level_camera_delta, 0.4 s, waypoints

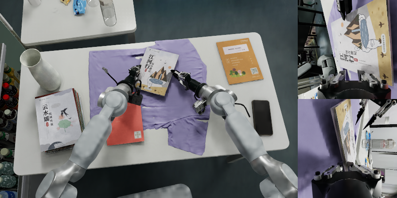R 106 1105 538, -64 37 67, -26 -93 27, 10. L -43 1087 544, 28 58 76, -21 81 -54, 30. Camera 1133, 0 94 34, 100 0 0

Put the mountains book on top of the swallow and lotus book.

R500477500513500512490 L415454440512460501501
